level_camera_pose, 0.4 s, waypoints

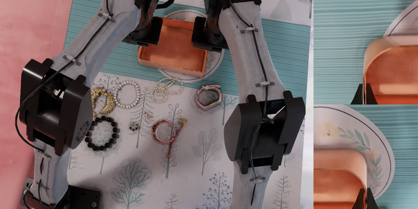R 136 712 261, 0 100 0, 98 0 -19, 6. L -40 712 279, 1 100 6, 98 0 -20, 7. Camera 751, 0 99 15, 100 0 0
R534678315500600500598500481006 L490678320501600506598500480007

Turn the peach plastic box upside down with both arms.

R534678316501600500599499483016 L490678321499600503599501483016
